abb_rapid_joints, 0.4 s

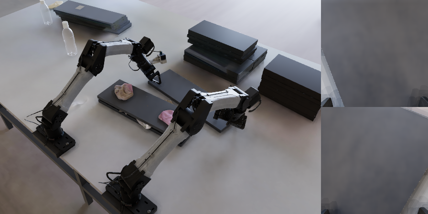R joints -13 148 128 -55 -24 -30, 556 -289 24, 32 34 -88, 37 -90 -22, 91. L joints 0 150 129 -47 24 20, 587 164 27, 35 -39 -85, -46 -86 21, 91. Camera -326 -648 937, 56 48 -67, 65 -76 0
T_ROB_R: MoveAbsJ [-12.9,148.4,128.5,-55.2,-23.9,-30.0], vmax, fine, tool0;
T_ROB_R: g_MoveTo 91.5;
T_ROB_L: MoveAbsJ [0.2,149.5,129.3,-47.0,23.5,20.2], vmax, fine, tool0;
T_ROB_L: g_MoveTo 91.5;

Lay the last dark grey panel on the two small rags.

T_ROB_R: MoveAbsJ [-11.1,146.8,123.7,-50.8,-23.4,-28.6], vmax, fine, tool0;
T_ROB_R: g_MoveTo 91.6;
T_ROB_L: MoveAbsJ [-1.2,147.8,123.7,-42.3,23.0,18.8], vmax, fine, tool0;
T_ROB_L: g_MoveTo 92.0;
